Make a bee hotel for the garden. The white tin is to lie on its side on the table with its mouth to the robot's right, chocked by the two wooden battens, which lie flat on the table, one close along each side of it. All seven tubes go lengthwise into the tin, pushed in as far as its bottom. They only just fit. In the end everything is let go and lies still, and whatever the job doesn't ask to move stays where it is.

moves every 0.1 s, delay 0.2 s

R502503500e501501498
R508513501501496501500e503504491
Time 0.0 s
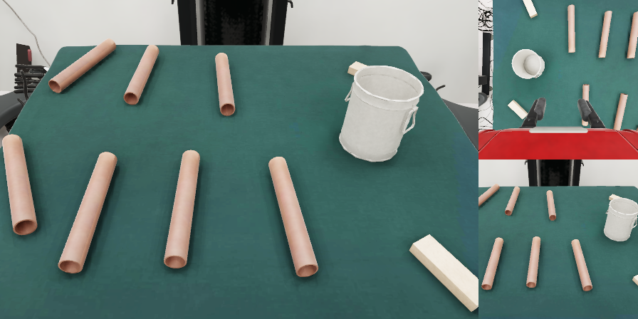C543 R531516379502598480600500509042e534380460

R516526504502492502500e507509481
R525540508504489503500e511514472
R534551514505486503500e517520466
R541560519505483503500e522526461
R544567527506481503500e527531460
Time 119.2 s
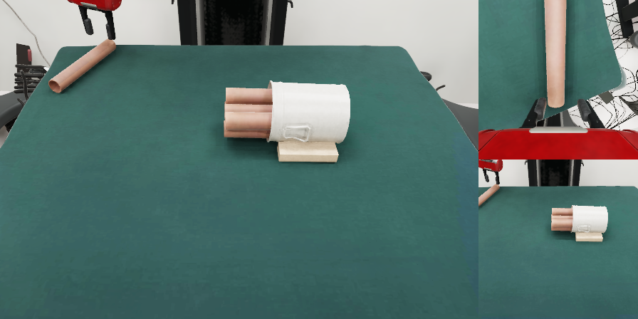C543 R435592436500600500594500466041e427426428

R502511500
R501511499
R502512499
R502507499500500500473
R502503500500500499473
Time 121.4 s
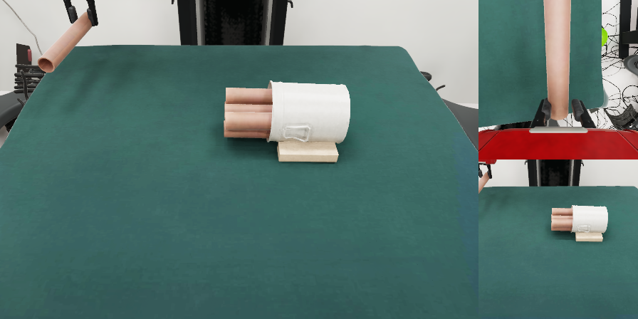C543 R433580425500600501599500489026e442414426

R501500497500498500490e502500498
R504501488500491499490e508501494
R509501475500481499490e516503487
R515501463500473499490e526504481
R522501452500465499490e534505477
R529501445501461499490e541506474
R535500440501456499490e547506473
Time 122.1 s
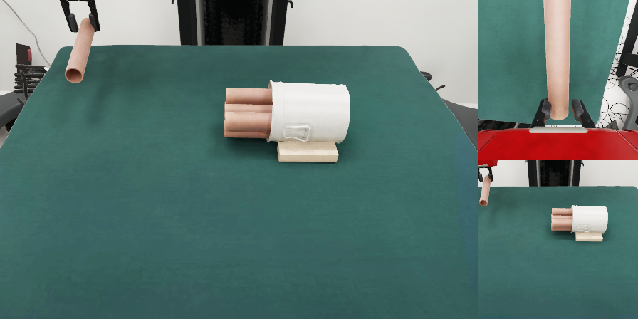C543 R438580414502600502596498527026e451415421

R541499437500454499490e551507474
R546498440501455499490e553507477
R549497443502457499490e553507479
R549496447502459500490e551506483
R548496454501464500490e547506487
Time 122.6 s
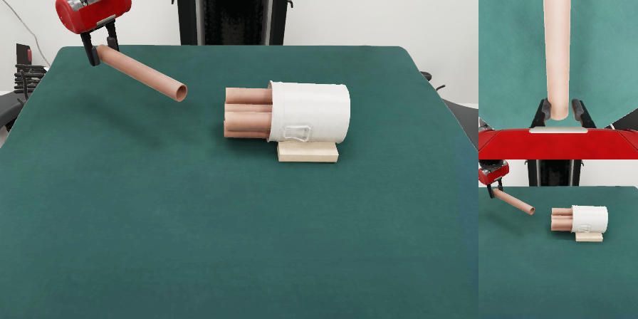C543 R456578387501600507548493588026e472417410

R543496462501470500490e540505490
R534497473501478500490e531504493
R522498482501486500490e519503496
R511500493501495500490e509502498
R504501497
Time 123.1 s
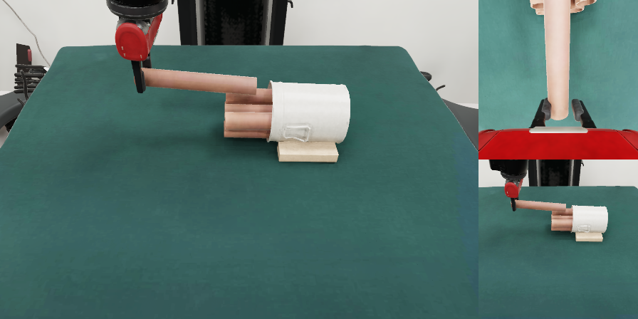C543 R473576371496599510502491600026e489419406

hold
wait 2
R502505499
R504509498
R506512498500499500490
R506512498
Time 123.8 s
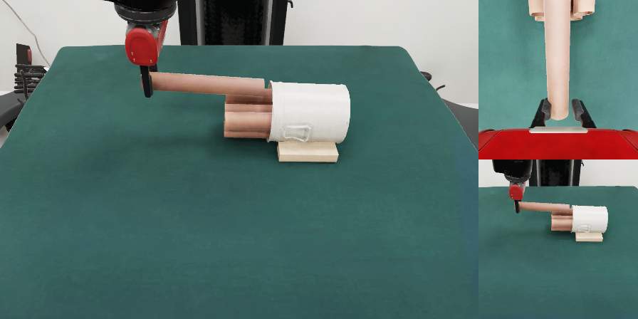C543 R474578370496599510501490600026e491420404

R510508499
R513504499
R515502500
R516501500
R510501501
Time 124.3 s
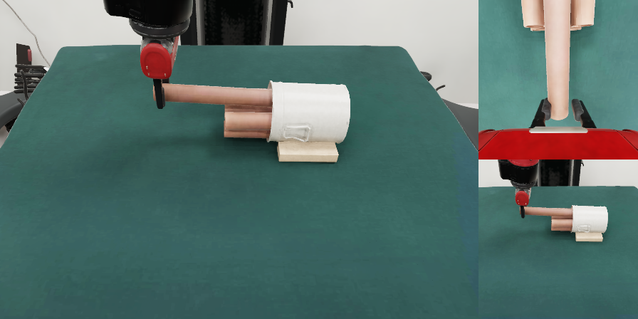C543 R479581369496599509501491600026e494423403

R510501501
R512501501
R510500501
R511500501
R513501501
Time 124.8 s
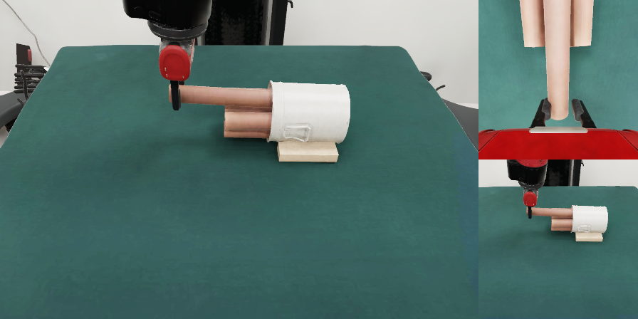C543 R484581369496599510500490600026e498423402

R510501501
R510500501
R512500501
R510500501
R510501501
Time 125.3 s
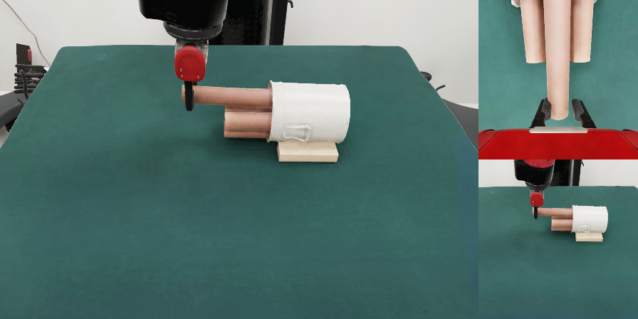C543 R489581370496599509501491600026e501423402

R511501501
R510501501
R510500501
R510500501
R510501501
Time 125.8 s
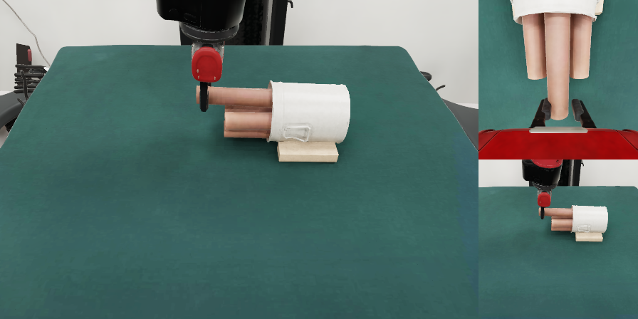C543 R494582370496599509500491600026e505423402

R509501501
R508501500
R508500500
R507500500
R504500500
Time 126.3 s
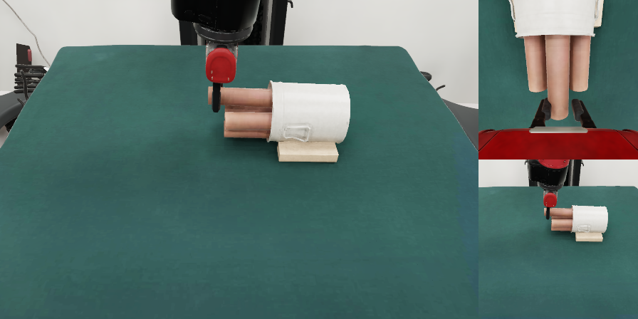C543 R498582370496599509500491600026e508424402

R503500500500499500490
R504501499
R505501499
R505501499
R504500499
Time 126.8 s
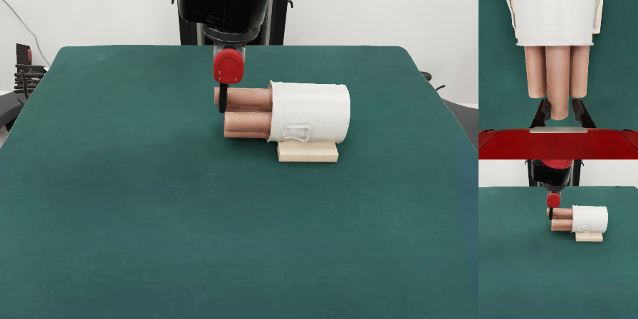C543 R500582369496599509499491600026e510424403

R504500499
R504500499500499500490
R505501498
R505501498
R505501499
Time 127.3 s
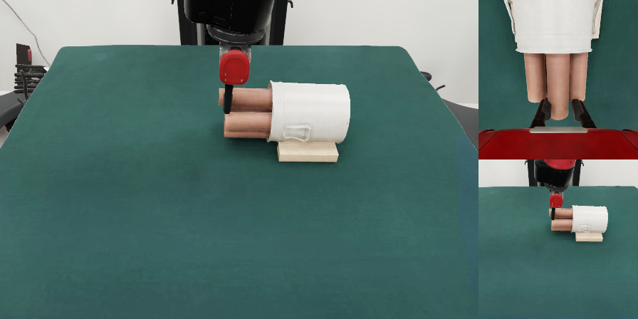C543 R502582369496599509499491600026e511424402

R504500500
R504500500
R505500500
R505500500
R504500500
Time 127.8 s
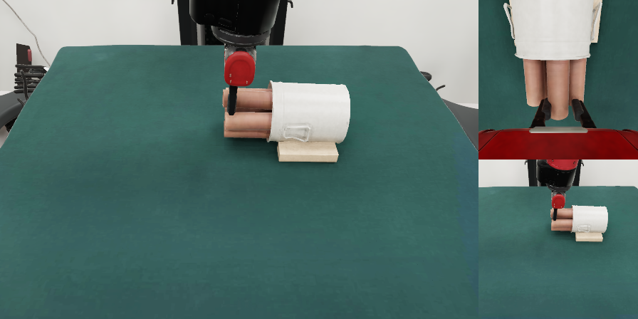C543 R503582369496599509498491600026e512424402

R503500500
hold
hold
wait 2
R501500500500500500514
R500500500500500500508
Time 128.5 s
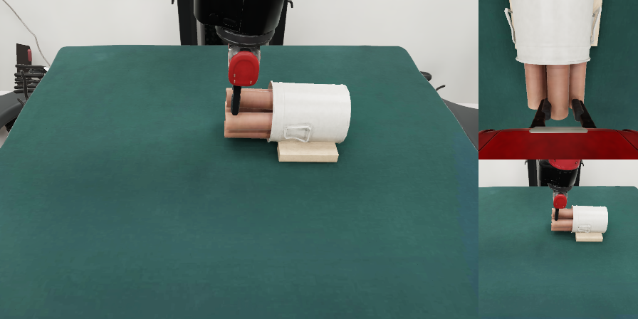C543 R504582369496599509498491600026e513424403

hold
hold
hold
hold
hold
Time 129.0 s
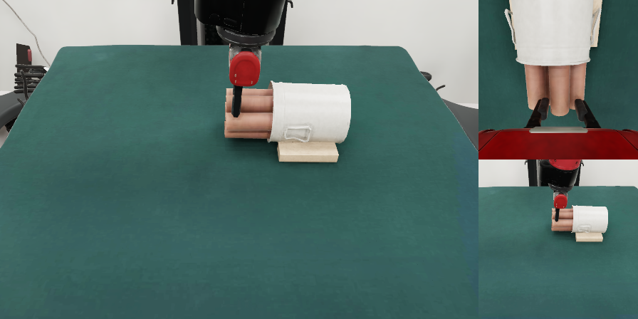C543 R505582368496599509498491600034e513422404

R499489499
R498478498
R484463496499500500509
R470454496499500500509
R459449496499501501505
R459448496
R460448497
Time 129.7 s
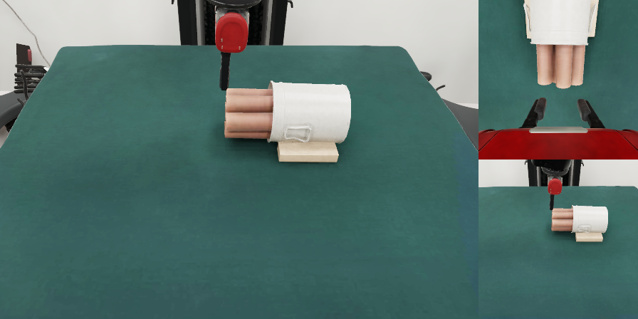C543 R496565369496599511497489599041e509413410

R459448497
R473468497
R488487498
R498499501
hold
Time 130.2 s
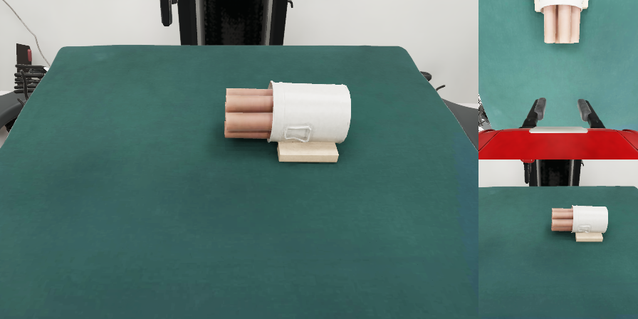C543 R483548368495599510498490600041e503401419

hold
hold
hold
hold
hold
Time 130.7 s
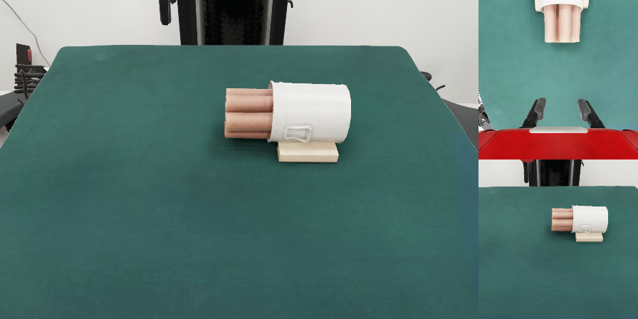C543 R483548368495599510498490600041e503401419

hold
hold
hold
hold
hold
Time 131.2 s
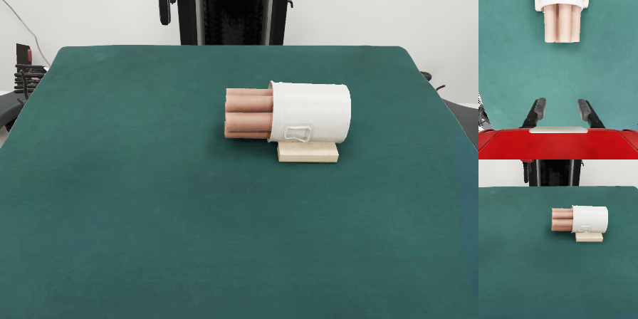C543 R483548368495599510498490600041e503401420

hold
hold
hold
hold
hold
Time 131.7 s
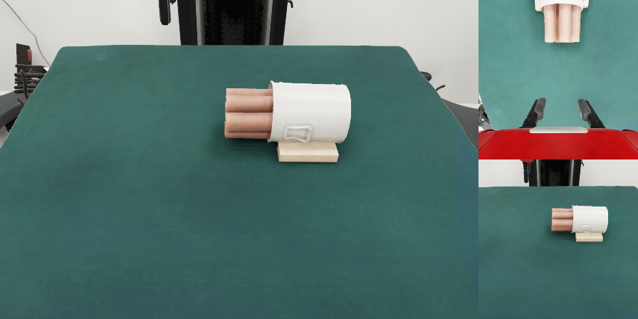C543 R483548368495599510498490600041e503401420

done
